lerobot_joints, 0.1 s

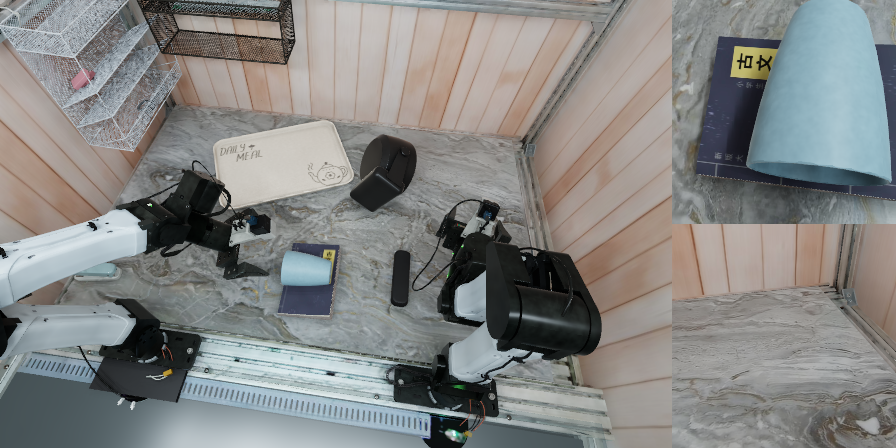R joints -3 92 9 74 13 2, 353 -360 110, 95 -27 -17, -28 -96 0, 96. L joints -27 67 36 -25 34 47, 204 95 111, 15 -70 -70, -99 -12 -9, 96. Camera -109 -102 760, 53 7 -85, 14 -99 0
{"right_j1.pos": -2.8, "right_j2.pos": 92.0, "right_j3.pos": 9.3, "right_j4.pos": 73.9, "right_j5.pos": 12.9, "right_j6.pos": 1.6, "right_grip.pos": 100, "left_j1.pos": -27.3, "left_j2.pos": 67.5, "left_j3.pos": 36.2, "left_j4.pos": -25.1, "left_j5.pos": 33.8, "left_j6.pos": 47.2, "left_grip.pos": 100}

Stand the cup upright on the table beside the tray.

{"right_j1.pos": -2.8, "right_j2.pos": 92.0, "right_j3.pos": 9.3, "right_j4.pos": 73.9, "right_j5.pos": 12.9, "right_j6.pos": 1.6, "right_grip.pos": 100, "left_j1.pos": -29.3, "left_j2.pos": 68.8, "left_j3.pos": 38.9, "left_j4.pos": -28.4, "left_j5.pos": 35.6, "left_j6.pos": 48.7, "left_grip.pos": 100}
